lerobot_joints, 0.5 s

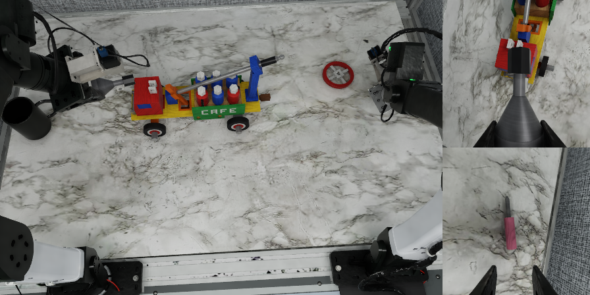R joints -8 102 55 -7 22 -35, 410 -425 56, 48 -46 -75, 19 -78 60, 36. L joints 4 90 89 -69 22 77, 347 262 225, 33 -36 -87, -93 -27 -24, 42. Camera -24 27 790, 38 -1 -93, -5 -100 -1
{"right_j1.pos": -7.9, "right_j2.pos": 101.8, "right_j3.pos": 55.5, "right_j4.pos": -7.4, "right_j5.pos": 22.5, "right_j6.pos": -35.3, "right_grip.pos": 39, "left_j1.pos": 3.7, "left_j2.pos": 89.8, "left_j3.pos": 88.8, "left_j4.pos": -69.2, "left_j5.pos": 22.2, "left_j6.pos": 76.5, "left_grip.pos": 46}

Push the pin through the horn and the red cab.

{"right_j1.pos": -7.9, "right_j2.pos": 101.8, "right_j3.pos": 55.5, "right_j4.pos": -7.4, "right_j5.pos": 22.5, "right_j6.pos": -35.3, "right_grip.pos": 40, "left_j1.pos": 0.1, "left_j2.pos": 99.9, "left_j3.pos": 97.2, "left_j4.pos": -68.5, "left_j5.pos": 27.7, "left_j6.pos": 83.7, "left_grip.pos": 0}
